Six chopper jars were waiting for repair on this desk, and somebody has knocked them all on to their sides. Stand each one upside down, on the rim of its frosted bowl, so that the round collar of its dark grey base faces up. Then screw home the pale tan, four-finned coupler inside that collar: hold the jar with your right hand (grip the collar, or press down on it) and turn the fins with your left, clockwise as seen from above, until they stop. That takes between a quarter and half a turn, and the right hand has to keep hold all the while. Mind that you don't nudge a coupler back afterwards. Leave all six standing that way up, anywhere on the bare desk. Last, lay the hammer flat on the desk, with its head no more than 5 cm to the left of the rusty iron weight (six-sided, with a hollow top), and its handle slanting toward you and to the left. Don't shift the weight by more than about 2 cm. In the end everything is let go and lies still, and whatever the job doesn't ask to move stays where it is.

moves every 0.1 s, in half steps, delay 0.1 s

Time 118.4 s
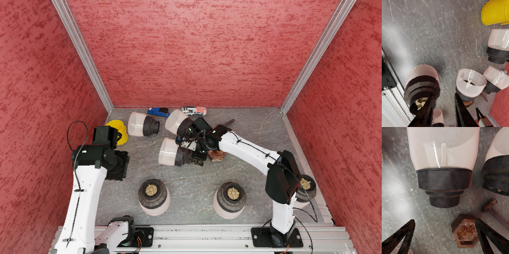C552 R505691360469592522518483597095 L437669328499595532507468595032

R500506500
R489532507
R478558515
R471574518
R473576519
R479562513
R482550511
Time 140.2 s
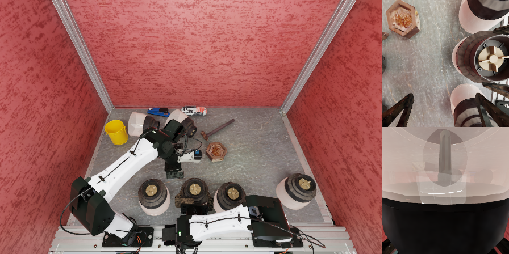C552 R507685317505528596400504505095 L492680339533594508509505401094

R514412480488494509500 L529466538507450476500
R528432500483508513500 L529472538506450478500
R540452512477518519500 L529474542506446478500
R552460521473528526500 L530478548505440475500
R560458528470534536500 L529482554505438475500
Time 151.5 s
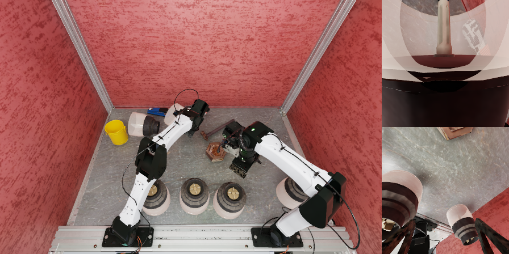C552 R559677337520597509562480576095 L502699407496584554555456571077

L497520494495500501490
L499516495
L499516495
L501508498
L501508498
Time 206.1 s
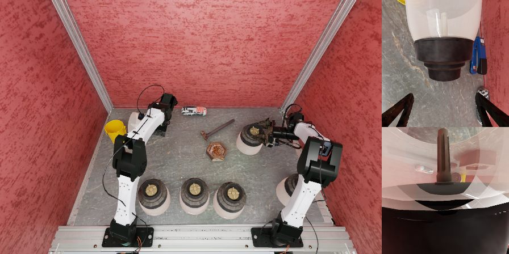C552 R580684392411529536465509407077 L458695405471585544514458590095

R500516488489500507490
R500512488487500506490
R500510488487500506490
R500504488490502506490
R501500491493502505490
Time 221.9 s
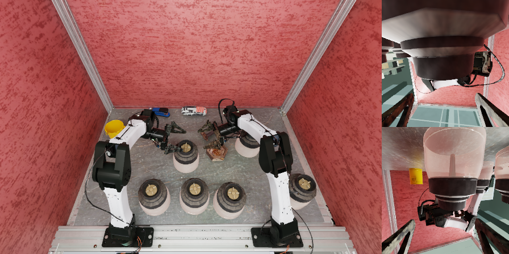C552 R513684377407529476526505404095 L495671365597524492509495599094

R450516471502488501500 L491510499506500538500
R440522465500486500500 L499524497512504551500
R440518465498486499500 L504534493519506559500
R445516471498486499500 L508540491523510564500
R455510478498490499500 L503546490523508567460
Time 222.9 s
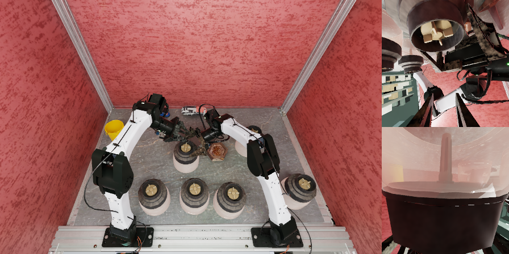C552 R494687367412528462542508410095 L501664362579561494523480595033

R487504490495496497500 L476552514535506567500
R488502493 L469552517535506567500
R491502492 L462550522537506568500
R490502489498498499500 L457550526537506568500
R490502489 L453550528540508567500
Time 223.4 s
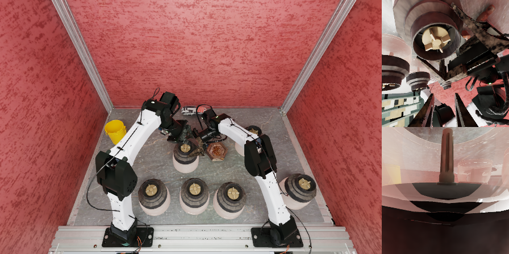C552 R492687366413528460544506410095 L502668360559581500537473589032

R492502491 L450550531540510567500
R494502494 L449548533535510562500
R496502495 L449544533532508556500
R498502496 L450540534529506549500
R498502496497500498493 L454540531524504542500
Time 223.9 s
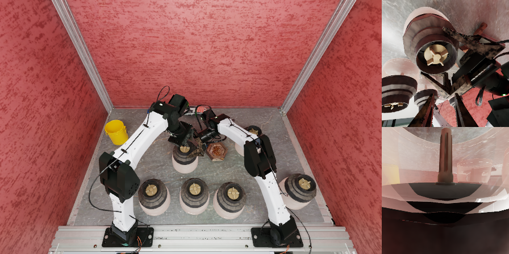C552 R492687365413528459544506411095 L500672360539592510550470581032

R498502496498500499493 L460542530521502535500
R498502496498498499495 L463540527517502531500
R498502496498500499470 L468534528517500526500
R499502497498500499470 L472528528516500523500
R501502498500500500483 L473526526515500522500
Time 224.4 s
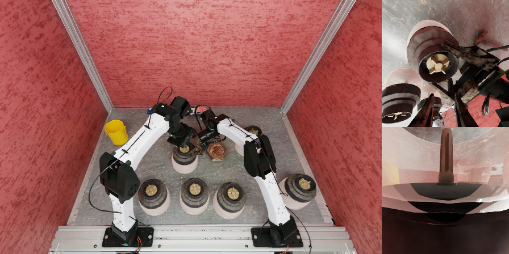C552 R491687365413528459544506411077 L498675361532594513554471579032

R501502498498500499482 L474524524513500521500
R501502498498500499482 L474524524513500521500
L474524524513500521500
L475522523511498520500
L479516520511498518500
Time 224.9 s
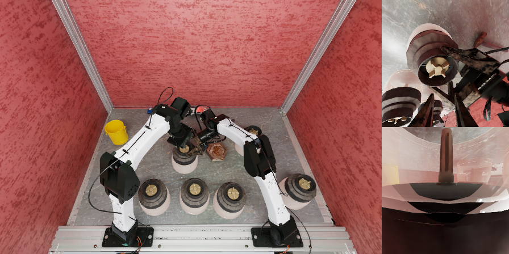C552 R491687365413528459545506411077 L497676362530594514556471578032

L481510517508496514500
L486508513506498510500
L489508507502498508500
L494506503
L497506501
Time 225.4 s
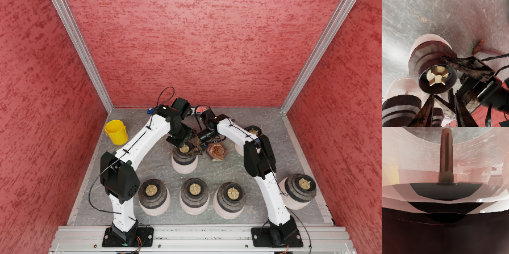C552 R491687365413528459545506411077 L494677364523595519557471577032

L501506498
L501504498
L502504497
L502504497
L502504497
L501504498
L501504498
hold
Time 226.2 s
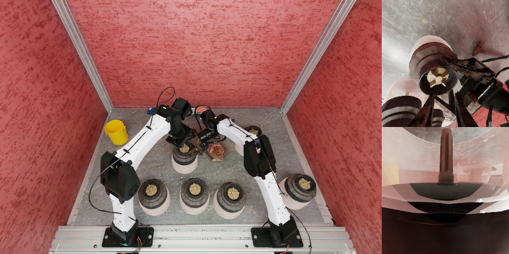C552 R491687365413528459545506411077 L494678364522596519557471577032

hold
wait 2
R500506500 L500506500502512501500
R500510500 L500512500501524505500
R500512500 L499520502502536508500
R500510500 L497528501503542511500
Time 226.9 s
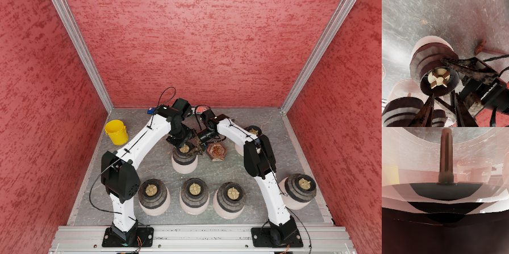C552 R491687365413528459545506411077 L494679364522596518562472574032

R500510500 L497530501499532509500
R500510500 L497528501497520505500
R500510500 L497528501495510504500
R500510500 L498524499495506504500
R500510500 L498522499495504504500
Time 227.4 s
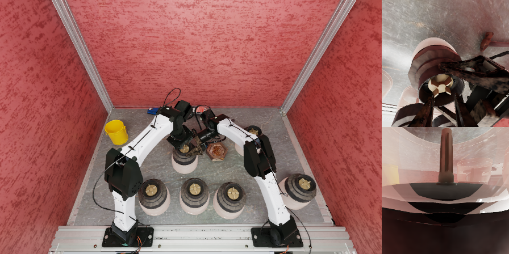C552 R491687365413528459544506411077 L494683364520597514573476564032

R500510500 L497522498495504504500
R500510500 L496524500495502504500
R500510500 L496526500494502503500
R500510500 L497522498
R500510500 L497516498
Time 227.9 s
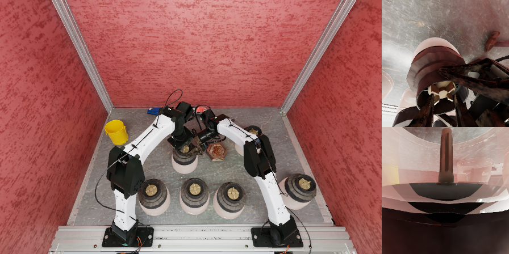C552 R491687365413528459544506411077 L494686364518598511574479564032

R500510500 L497510498
R500510500 L496508500
R500510500 L496508500
R500510500 L497508498
R500510500 L498506499
R500510500 L499506497
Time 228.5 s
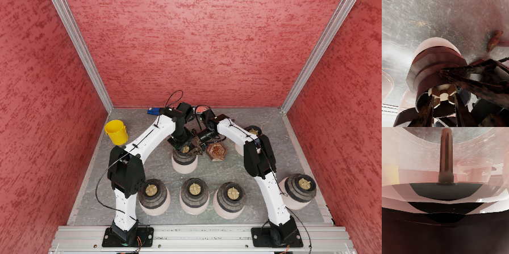C552 R491687365413528459544506411077 L494687364518598510574480564032

R500510500 L499506497
R500510500 L499506497
R500510500 L499506497
R500512500 L499506497
R500510500 L499506497
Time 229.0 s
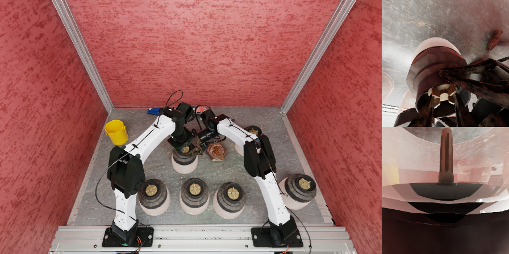C552 R491687365413528459544506411077 L494687364518598511575479563032

R500510500 L499506497
R500510500 L499506497504534505500
R500510500 L499506497511568509500
R500510500 L499506497516596512500
R500510500 L498506499520612514500
R500510500 L498506499521618515500
R500510500 L497506501521622515500
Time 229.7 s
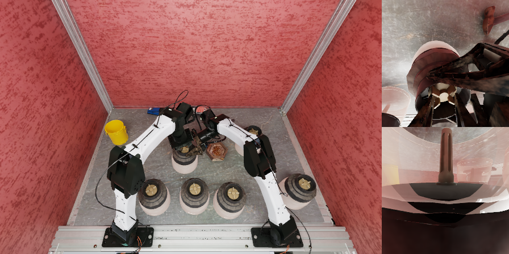C552 R491687365413528459544506411077 L494687364519598510595479524032

R500510500 L497506501524624514500
R500510500 L497506501524624514500
R500510500 L497506501524626514500
R500510500 L499506502524626514500
R500510500 L499504502522614513500
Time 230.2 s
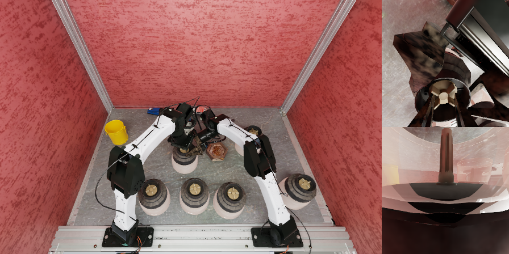C552 R491687365413528459544506411077 L493687365519598509586488451032

R500510500 L499504502519602511500
R500510500 L499504502516580509500
R500510500 L501502503512564507500
R500510500 L501502503509540505500
R500510500 L500502504505526503500
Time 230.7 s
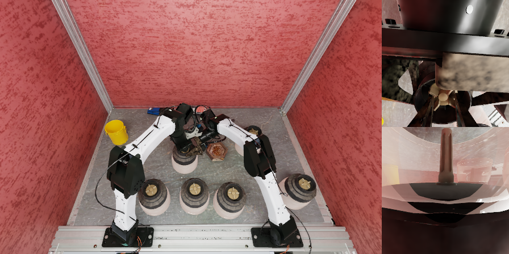C552 R491687365413528459544506411077 L493688365519598508551497414033

R500510500 L500502504503518502500
R500510500 L500502504503514502500
R501510498 L502502504503512502500
R501510498 L502500504503512502500
R501510498 L501500505503512502500
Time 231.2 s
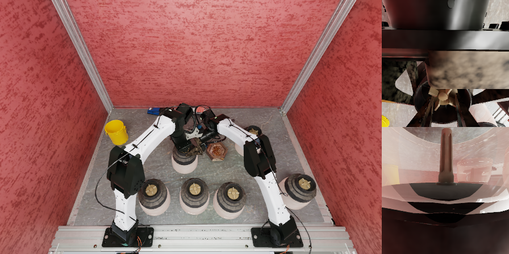C552 R491687365413528459544506411077 L493688365518598508546498411034

R500510500 L500500504502508501500
R500510500 L501500505502508501500
R501510498 L501500505
R501510498 L502500504
R501510498 L502500504
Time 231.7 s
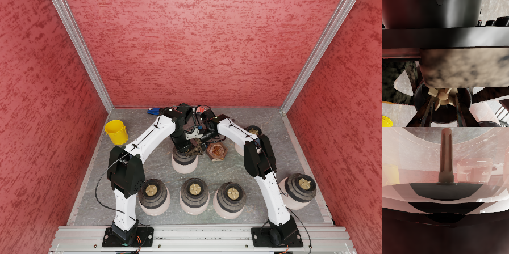C552 R491687365413528459544506410077 L493688365518598508543499410034

R501512498 L502500504
R501512498 L501502505
R501512498 L500494504503500499507
R501512498 L501488503505500499507
R499512497 L501466503510498494505
